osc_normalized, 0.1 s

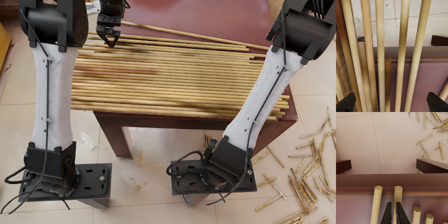R 386 -462 23, 0 -22 -98, -100 8 -2, 8. L 452 86 49, -1 8 -100, 100 -9 -2, 93. Camera -124 -36 608, 46 -6 -89, -5 -100 4

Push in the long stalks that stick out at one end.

[0.002, 0.004, 0.001, 0.000, 0.000, 0.000, 0.84, 0.000, 0.000, 0.000, 0.000, 0.000, 0.000, -1.00]
